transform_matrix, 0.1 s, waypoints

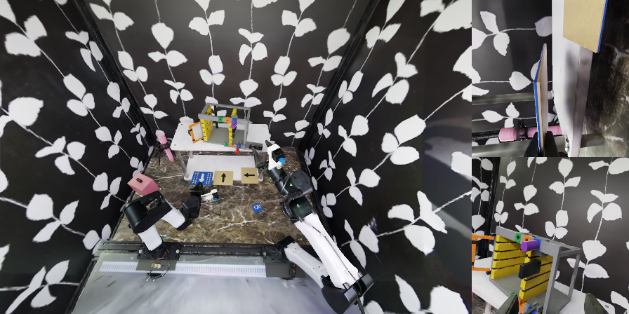R 278 -150 484, 81 49 31, 46 -87 18, 55. L 326 142 108, 99 -2 -12, -12 0 -99, 3. Camera -125 -57 908, 64 0 -77, 2 -100 2
right matrix: -0.362 0.455 0.813 0.278 0.002 -0.872 0.489 -0.150 0.932 0.179 0.315 0.484; gripper: 0.055
left matrix: -0.015 -0.125 0.992 0.326 -1.000 -0.001 -0.016 0.142 0.003 -0.992 -0.125 0.108; gripper: 0.003

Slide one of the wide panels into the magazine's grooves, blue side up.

right matrix: -0.419 0.659 0.625 0.243 -0.042 -0.702 0.711 -0.145 0.907 0.272 0.321 0.479; gripper: 0.056
left matrix: 0.024 -0.135 0.991 0.286 -1.000 -0.011 0.023 0.151 0.008 -0.991 -0.135 0.118; gripper: 0.000
